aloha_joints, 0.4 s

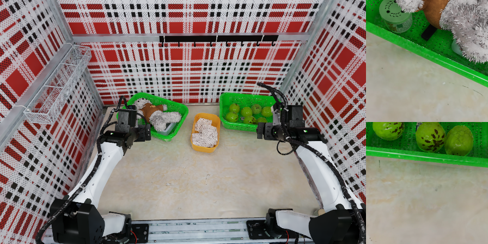R joints 0 69 70 -48 5 3, 334 -319 248, 68 -7 -73, -9 -100 2, 92. L joints -10 72 65 -38 -7 -8, 362 259 223, 71 -1 -70, 1 -100 2, 92. Camera -157 71 883, 65 -2 -76, -3 -100 0
[-0.181, 1.257, 1.143, -0.657, -0.119, -0.146, 0.98, 0.005, 1.202, 1.215, -0.835, 0.080, 0.051, 0.99]

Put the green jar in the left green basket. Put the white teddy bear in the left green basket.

[-0.196, 1.244, 1.128, -0.617, -0.131, -0.131, 0.99, 0.005, 1.202, 1.215, -0.835, 0.080, 0.051, 1.00]
